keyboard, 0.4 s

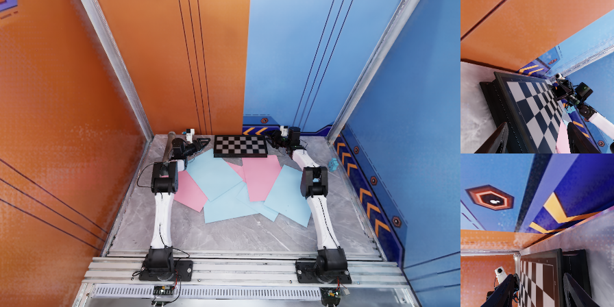R 224 811 845, -72 23 66, 29 96 -2, 50. L -133 798 785, 82 0 57, 30 -84 -44, 60. Camera 873, 0 76 65, 100 0 0

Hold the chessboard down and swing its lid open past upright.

R> x1
